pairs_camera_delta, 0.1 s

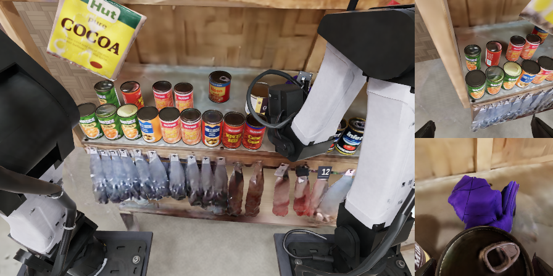R 241 -83 671, 45 -40 80, 88 34 -33, 86. L -336 -65 430, 28 -29 91, 95 22 -22, 86. Camera 494, 0 -67 -74

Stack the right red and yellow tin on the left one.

R: position x=+0 y=+1 z=+1 rotation rx=-0.7 ry=+0.2 rz=-0.2 grip=+1 | L: position x=+0 y=+0 z=+0 rotation rx=+0.1 ry=+0.0 rz=+0.0 grip=+1
